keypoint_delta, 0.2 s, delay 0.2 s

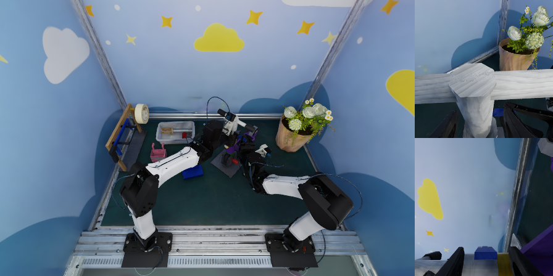R 178 647 541, -5 0 100, -1 100 0, 50. L 126 585 554, 64 26 72, 75 0 -66, 54. Camera 870, 0 76 65, 100 0 0

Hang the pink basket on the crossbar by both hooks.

R504501435498496501498505500 L450494455501501498493502503
